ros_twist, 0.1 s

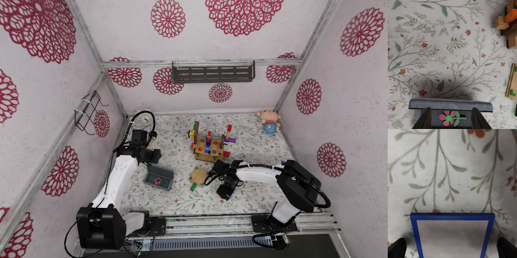R 166 -110 15, 0 0 -100, 78 -62 0, 90. L 297 256 174, 46 -21 -87, -26 -96 9, 41. Camera -133 65 891, 64 -1 -77, -3 -100 -1

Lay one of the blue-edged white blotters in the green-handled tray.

right_twist: {linear: {x: 0.000, y: 0.000, z: 0.000}, angular: {x: 0.00, y: 0.00, z: 0.00}}
right_gripper: {position: 0.086}
left_twist: {linear: {x: 0.000, y: 0.000, z: 0.000}, angular: {x: 0.00, y: 0.00, z: 0.00}}
left_gripper: {position: 0.041}
